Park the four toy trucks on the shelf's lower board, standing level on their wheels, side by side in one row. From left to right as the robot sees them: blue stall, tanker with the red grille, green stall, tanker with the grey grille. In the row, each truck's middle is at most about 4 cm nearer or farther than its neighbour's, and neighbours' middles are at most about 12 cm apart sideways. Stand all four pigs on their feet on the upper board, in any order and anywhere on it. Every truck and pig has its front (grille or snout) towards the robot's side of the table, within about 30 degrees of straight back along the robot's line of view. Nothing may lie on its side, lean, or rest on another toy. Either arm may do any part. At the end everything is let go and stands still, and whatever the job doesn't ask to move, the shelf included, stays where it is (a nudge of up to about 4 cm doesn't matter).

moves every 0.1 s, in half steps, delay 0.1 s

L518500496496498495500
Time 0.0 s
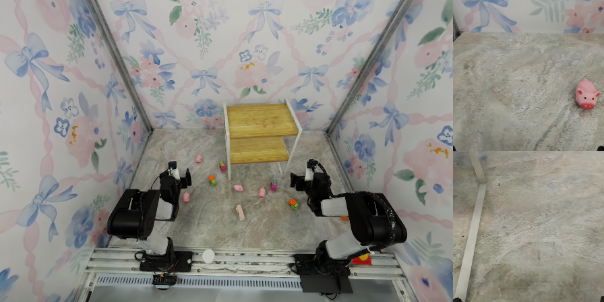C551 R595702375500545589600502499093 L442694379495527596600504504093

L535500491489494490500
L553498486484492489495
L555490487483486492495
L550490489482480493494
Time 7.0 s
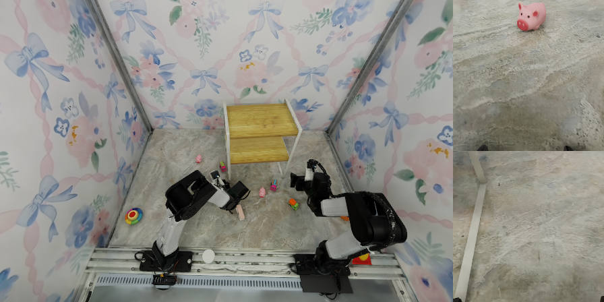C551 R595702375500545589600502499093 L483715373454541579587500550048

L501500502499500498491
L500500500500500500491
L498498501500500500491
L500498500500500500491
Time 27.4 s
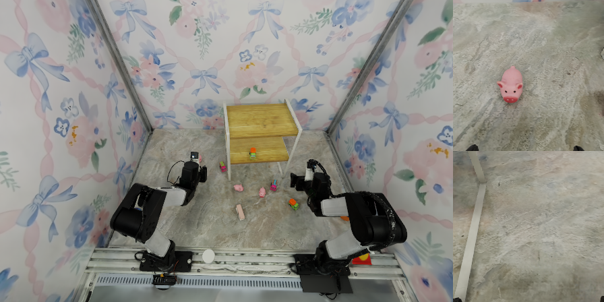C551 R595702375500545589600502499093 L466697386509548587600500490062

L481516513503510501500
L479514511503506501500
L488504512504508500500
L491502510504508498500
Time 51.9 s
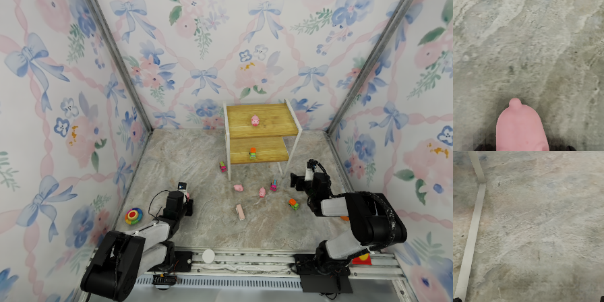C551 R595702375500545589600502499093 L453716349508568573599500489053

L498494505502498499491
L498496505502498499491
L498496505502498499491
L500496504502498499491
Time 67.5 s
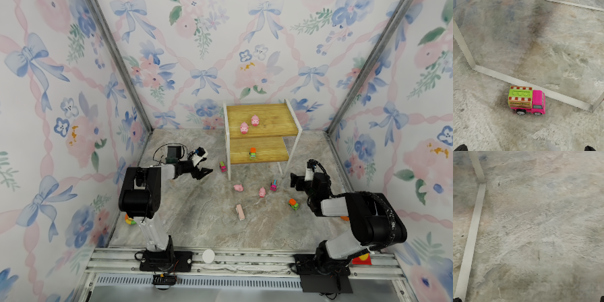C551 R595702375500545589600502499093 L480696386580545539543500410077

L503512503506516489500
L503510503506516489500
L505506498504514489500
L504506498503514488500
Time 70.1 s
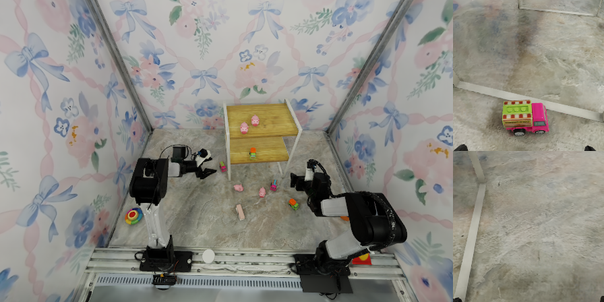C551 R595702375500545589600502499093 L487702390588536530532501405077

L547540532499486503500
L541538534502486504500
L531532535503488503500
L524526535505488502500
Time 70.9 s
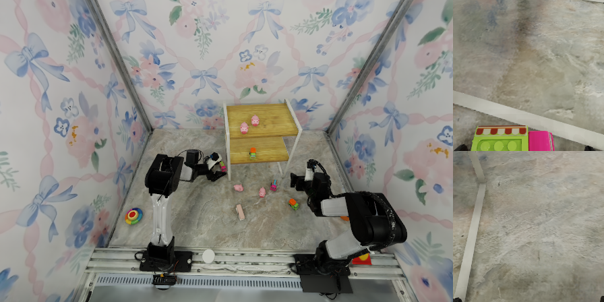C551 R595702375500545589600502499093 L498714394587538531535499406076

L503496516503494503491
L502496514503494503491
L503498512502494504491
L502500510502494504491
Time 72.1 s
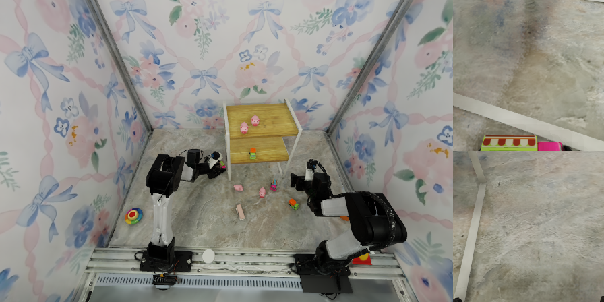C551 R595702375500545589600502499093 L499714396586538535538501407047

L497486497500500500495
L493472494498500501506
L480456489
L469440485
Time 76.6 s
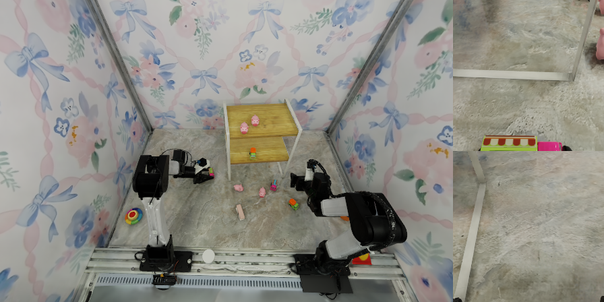C551 R595702375500545589600502499093 L484711382591539515514505401047

L501516497492500497500
L502506499
hold
hold
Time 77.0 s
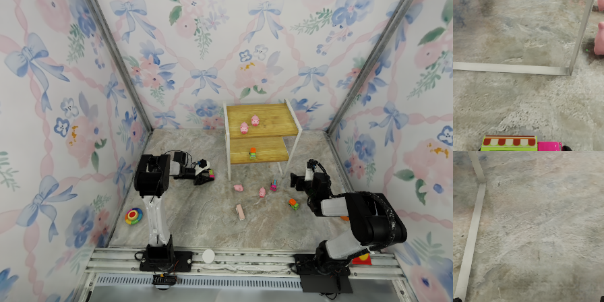C551 R595702375500545589600502499093 L484714382591539513514502401047

hold
hold
hold
hold
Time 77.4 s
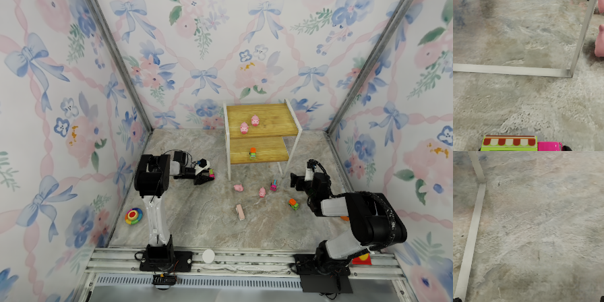C551 R595702375500545589600502499093 L484714382592538513514501401047

hold
L500502500501500502532
L500502500501500502532
L500502500501500502519
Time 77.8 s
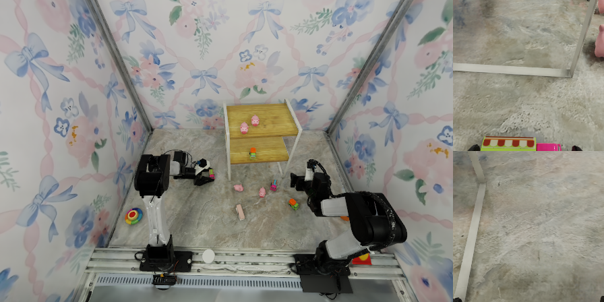C551 R595702375500545589600502499093 L484714382592538513514501401069

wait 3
L497488499
L496474500
L490450498500496500500
L486426497503492501500
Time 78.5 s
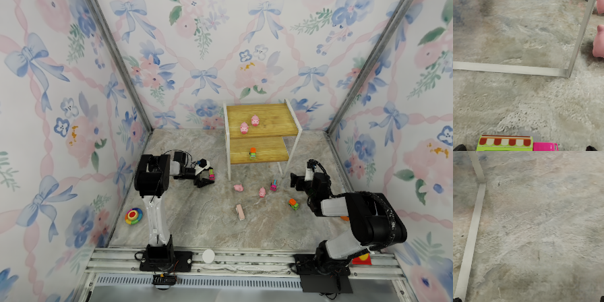C551 R595702375500545589600502499093 L484714381591538512514499401078

L487418495507484501500
L491432489503476501500
L495462485499472503500
L496478495499468503500
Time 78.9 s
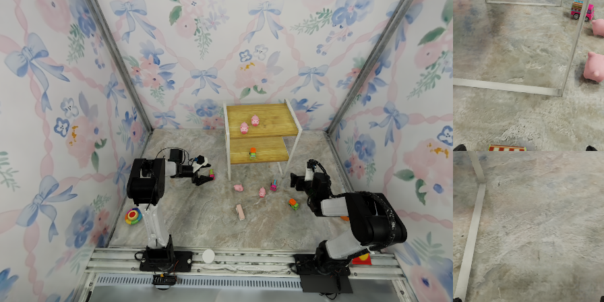C551 R595702375500545589600502499093 L483703379591537518520500402078

L498482501504464505500
L500480504508462503500
L503476507511458504500
L503474512512454503500
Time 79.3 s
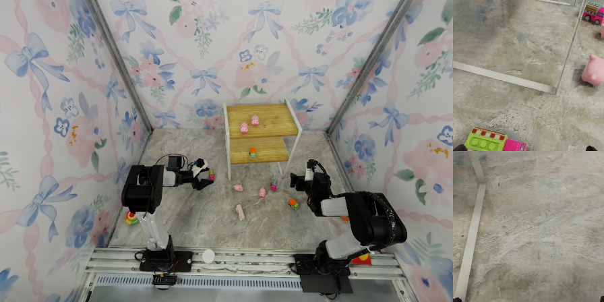C551 R595702375500545589600502499093 L483704375587539530534495406078

L499472513512448503496
L497470514514442503500
L494468516516438502500
L490464517516436502500
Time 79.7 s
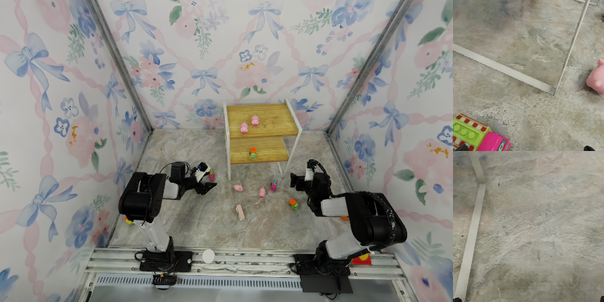C551 R595702375500545589600502499093 L485705371578543545552494415075

L487462519518434501500
L483458521519434498500
L480460520519436498500
L478458519518436496500
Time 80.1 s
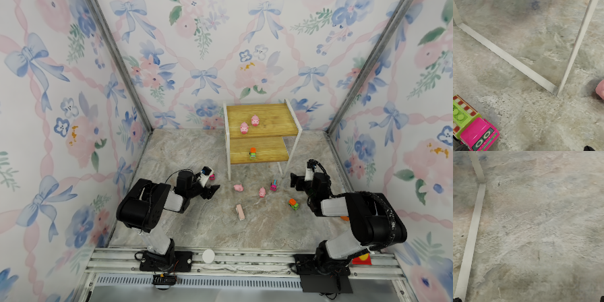C551 R595702375500545589600502499093 L486706368566545560568496427075

L476456519518438496495
L476456515518438496495
L473458512517438495500
L471460508517438495500
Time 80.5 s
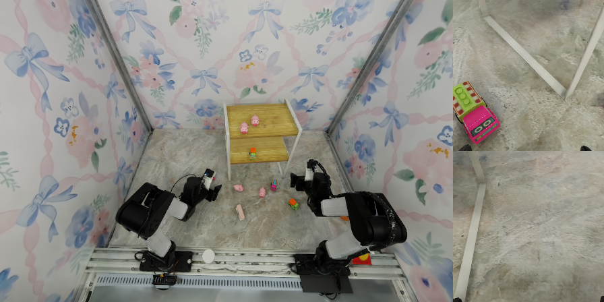C551 R595702375500545589600502499093 L488706367549547574584498446071

L470460507515438495500
L467460506515436494500
L467464504515436494500
L466468502513434494500
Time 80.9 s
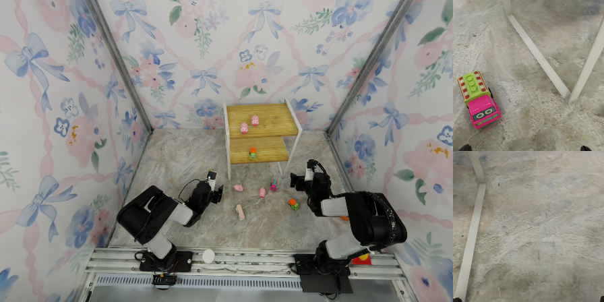C551 R595702375500545589600502499093 L488705365532546583593500464071

L469468503513434494495
L469468503511436495495
L466474502511442495500
L462482497508444499500
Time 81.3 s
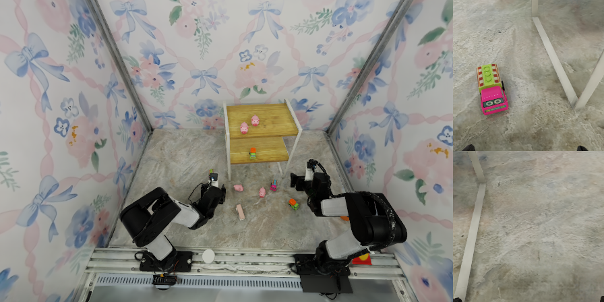C551 R595702375500545589600502499093 L489703363514545588599500485067

L464486494506444499500
L469486494507452501500
L469486498510464502500
L464488498510472502500
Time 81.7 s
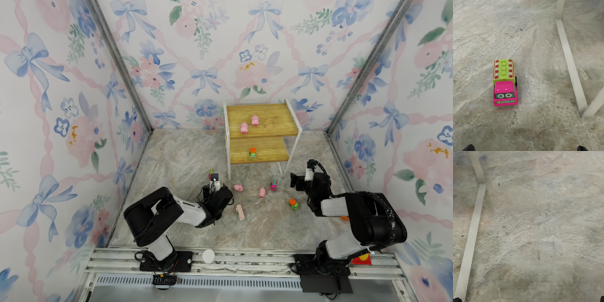C551 R595702375500545589600502499093 L489703362498545589600498503067

L470486500510480502500
L477482502510484502500
L479482503510486502500
L484482503510488502500
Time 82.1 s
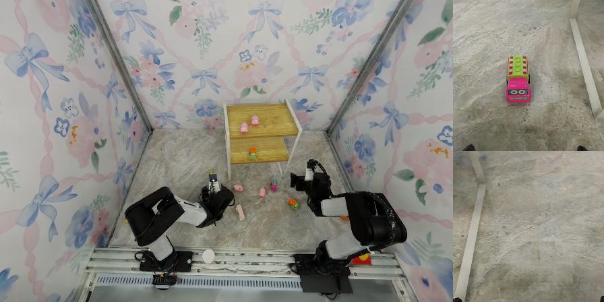C551 R595702375500545589600502499093 L486704362493545589600499508067

L488484503508490503500
L493486503507494501500
L497490503
L501492502
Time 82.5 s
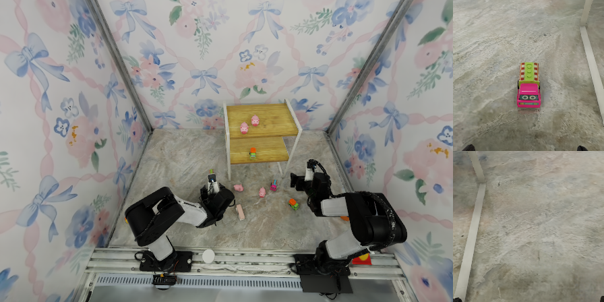C551 R595702375500545589600502499093 L484702362488542590599501513067

L503494503
L505496502
L505496502
L505496502
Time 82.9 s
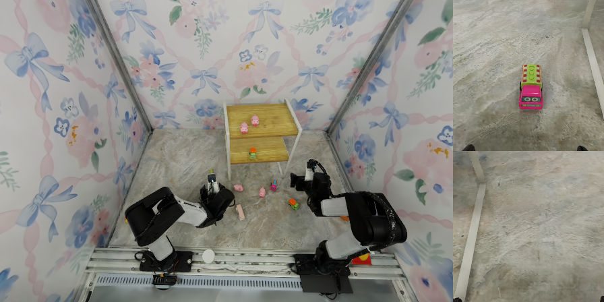C551 R595702375500545589600502499093 L484702362487541590599501514067

L503498501
hold
hold
hold
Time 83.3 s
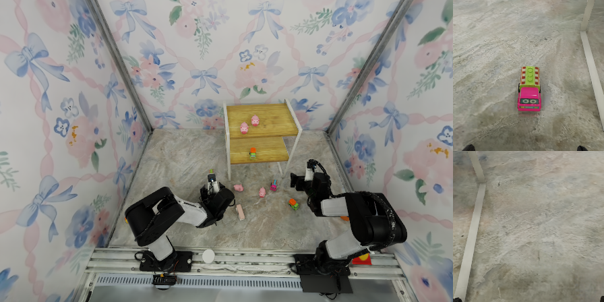C551 R595702375500545589600502499093 L484701362488541590599500514067

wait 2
L498504516
L497508532
L496516550
L491524563
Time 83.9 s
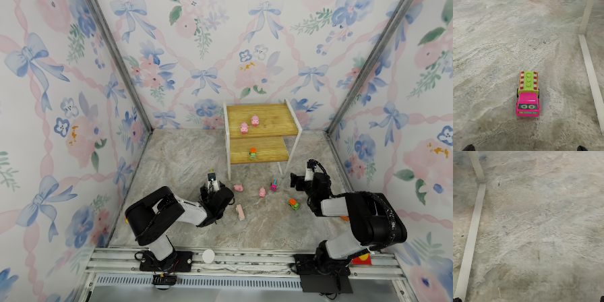C551 R595702375500545589600502499093 L484701364488540591599499514067

L495534563
L500534559498508501500
L508526542499508498500
L509526535501508497500
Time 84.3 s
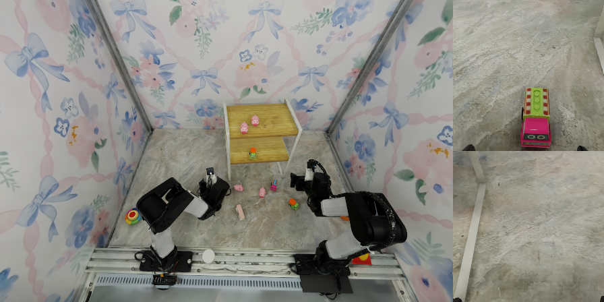C551 R595702375500545589600502499093 L481706373486541590599501515067

L509524531501506497500
L507530530
L503522521
L503520516
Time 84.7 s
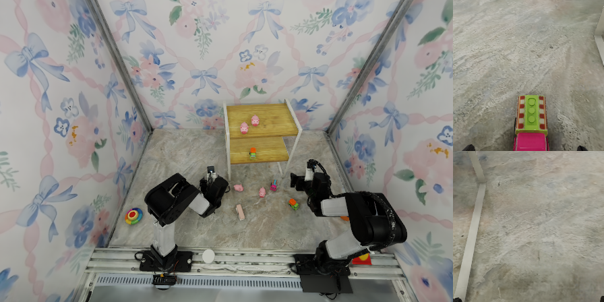C551 R595702375500545589600502499093 L482709377488541590599501513067

L502520514
L500524515
L500526515
L500524515
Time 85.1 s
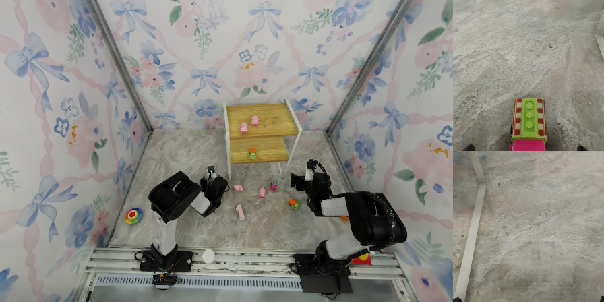C551 R595702375500545589600502499093 L482711379488541590599501513067

L502526514
L500522511
L501516506499502498495
L500512504499502498495
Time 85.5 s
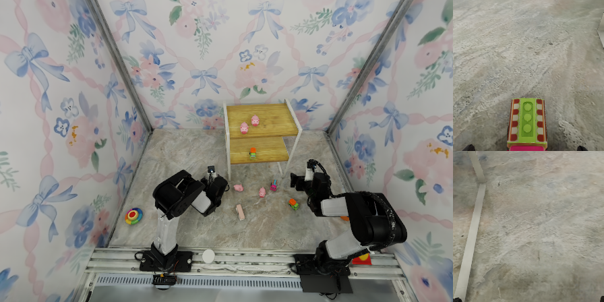C551 R595702375500545589600502499093 L482713381488541591599501513066

L500512504499502498491
L497514503497502499491
L497514503497502499491
L498512501497502499491
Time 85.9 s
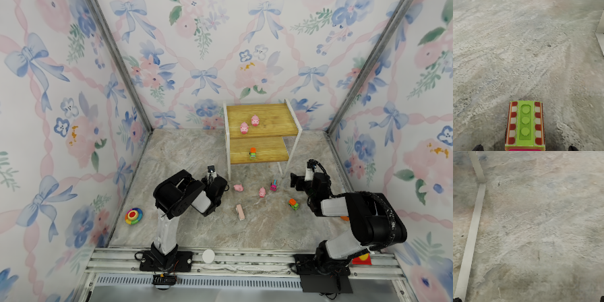C551 R595702375500545589600502499093 L482713381489540591599500512054

L500508500498502501491
L502504499500500500491
L500502500500500500491
L500502500500500500491
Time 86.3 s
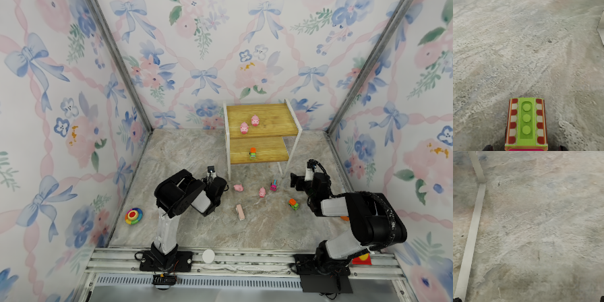C551 R595702375500545589600502499093 L482714381490541590599500512041

L500500500500500500491
L500500500500500500491
L499500498500500500491
L499500498500500500491
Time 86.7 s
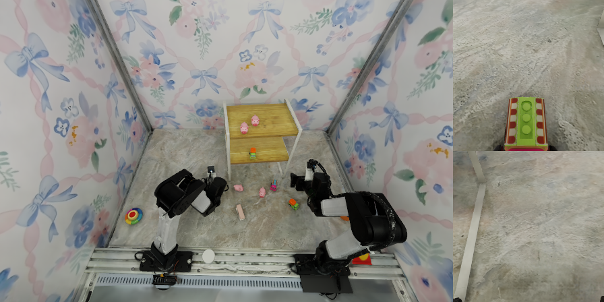C551 R595702375500545589600502499093 L482714381490541591599500511029

L499500498500500500491
L497500499500500500495
L499500498500500500495
L499500498500500500495
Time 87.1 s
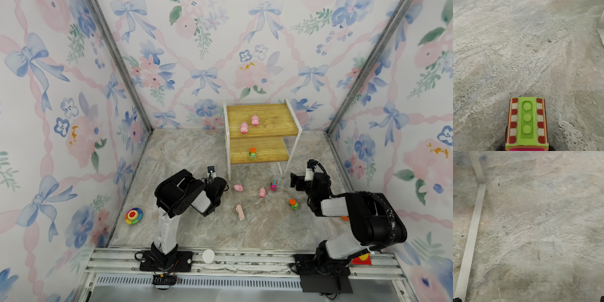C551 R595702375500545589600502499093 L482714381490541591599499511028

L499500498500500500506
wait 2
L499482498
L499464498
L505438487
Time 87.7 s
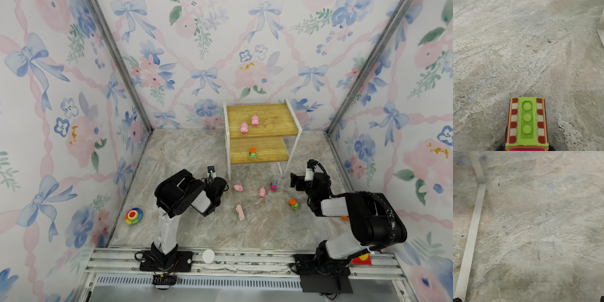C551 R595702375500545589600502499093 L482714381490541591599499511028

L514418477
L527426457499502503500
L539444444
L526474454494498507500
